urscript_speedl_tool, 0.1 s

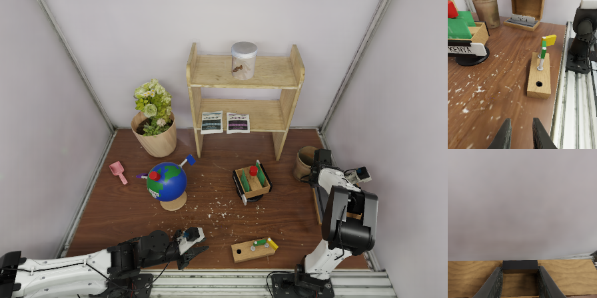R 497 750 413, 92 38 -10, -11 0 -99, 36. L -68 763 226, 85 43 31, 34 1 -94, 25. Camera 883, 0 77 64, 100 0 0

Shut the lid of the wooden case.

speedl(in_tool([-0.046, -0.009, -0.062, 0.03, -0.21, -0.01]), a=5) # right
rq_move(160) # right
speedl(in_tool([0.000, 0.000, 0.000, 0.00, 0.00, 0.00]), a=5) # left
rq_move(185) # left
